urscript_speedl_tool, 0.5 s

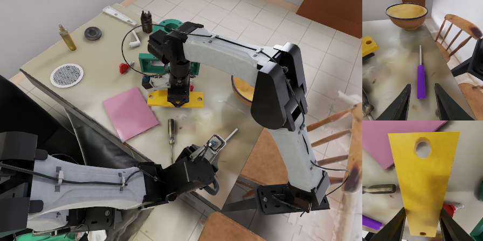R 11 543 375, -1 100 2, 2 -2 100, 60. L 104 533 161, 62 56 55, 68 -2 -74, 47. Camera 605, 4 89 46, 100 -4 0

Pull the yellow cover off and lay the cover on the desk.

speedl(in_tool([0.000, -0.001, 0.001, -0.01, 0.00, 0.01]), a=5) # right
rq_move(200) # right
speedl(in_tool([0.000, 0.000, -0.001, 0.00, 0.00, 0.00]), a=5) # left
rq_move(123) # left
